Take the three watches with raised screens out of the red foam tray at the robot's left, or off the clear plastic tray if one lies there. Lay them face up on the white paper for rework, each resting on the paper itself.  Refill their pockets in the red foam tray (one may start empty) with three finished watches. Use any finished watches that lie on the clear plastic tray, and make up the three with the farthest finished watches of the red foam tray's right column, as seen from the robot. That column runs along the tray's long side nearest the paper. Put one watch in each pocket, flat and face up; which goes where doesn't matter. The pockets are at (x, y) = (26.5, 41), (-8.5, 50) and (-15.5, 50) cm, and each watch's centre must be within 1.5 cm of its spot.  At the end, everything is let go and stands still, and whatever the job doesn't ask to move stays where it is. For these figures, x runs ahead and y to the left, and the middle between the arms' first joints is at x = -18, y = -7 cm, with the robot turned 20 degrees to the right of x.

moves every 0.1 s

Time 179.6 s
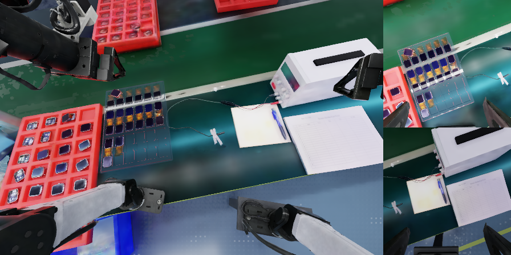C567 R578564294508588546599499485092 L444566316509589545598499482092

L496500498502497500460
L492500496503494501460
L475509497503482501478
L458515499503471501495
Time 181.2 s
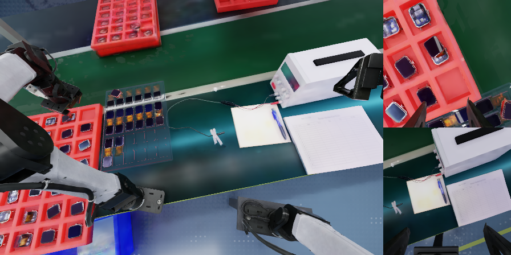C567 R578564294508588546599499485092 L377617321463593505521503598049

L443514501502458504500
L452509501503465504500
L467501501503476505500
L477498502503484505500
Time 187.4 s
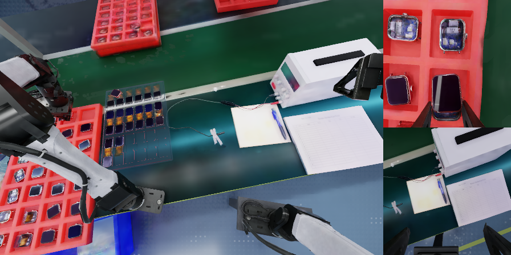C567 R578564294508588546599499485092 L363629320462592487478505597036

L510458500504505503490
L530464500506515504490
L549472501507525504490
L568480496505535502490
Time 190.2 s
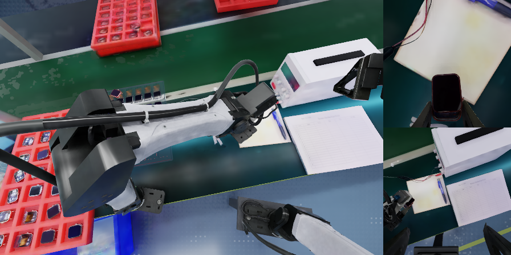C567 R578564294508588546599499485092 L537627301531593521554501416036

L581489485500544496490
L569488486500538495490
L557489488500532494490
L537499489500523495490
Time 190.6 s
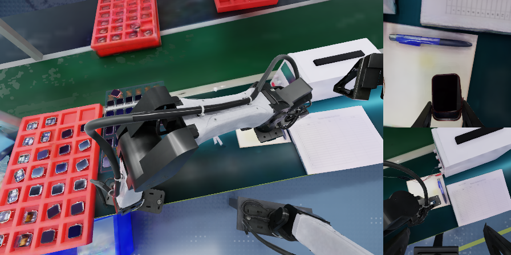C567 R578564294508588546599499485092 L557628299536593508522500402036

L524509491500516495490
L513513493500511496490
L510512494499507496490
L505510493499505497490
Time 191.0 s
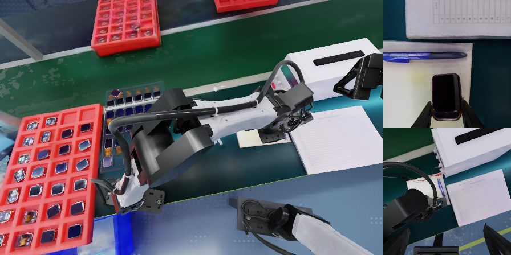C567 R578564294508588546599499485092 L561633299539592507514501401036

L502511492498504498490
L501508492498504498490
L502506492498504498490
L502502493498504498490
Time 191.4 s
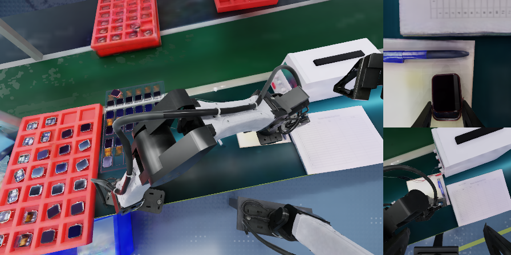C567 R578564294508588546599499485092 L561636298539592507514501401036

L502501493498504498490
L503500493498503498490
L503500493498503498490
L503499493498503498490
L503499493498503498490
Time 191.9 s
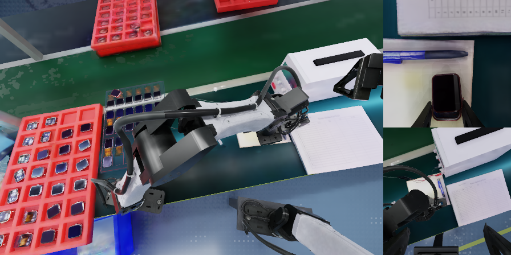C567 R578564294508588546599499485092 L561636298539592506513501401036

L502499494498503498490
L501498496
L501498498
L501497500
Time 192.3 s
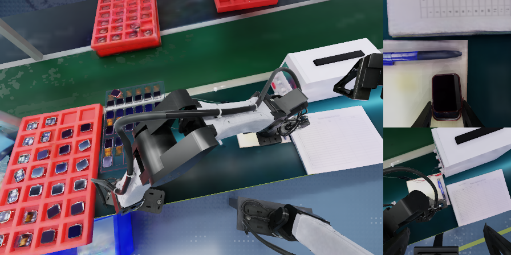C567 R578564294508588546599499485092 L562637296540592503511499401036

L501497500
L500497501
L500497501
L500497501
L500497501
L500497501
L500497501
L500497501
L501497501501500500514
